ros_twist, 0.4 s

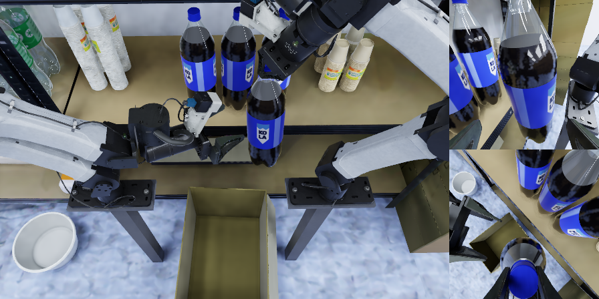R 129 -99 897, 34 36 -87, 75 -67 1, 28. L 91 -24 775, 44 -89 -13, -90 -44 -3, 91. Camera -336 -18 1331, 54 1 -84, -1 -100 -1

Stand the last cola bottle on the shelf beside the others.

right_twist: {linear: {x: 0.001, y: 0.000, z: -0.003}, angular: {x: 0.00, y: 0.00, z: 0.00}}
right_gripper: {position: 0.000}
left_twist: {linear: {x: 0.000, y: -0.002, z: 0.002}, angular: {x: 0.00, y: -0.01, z: 0.00}}
left_gripper: {position: 0.092}
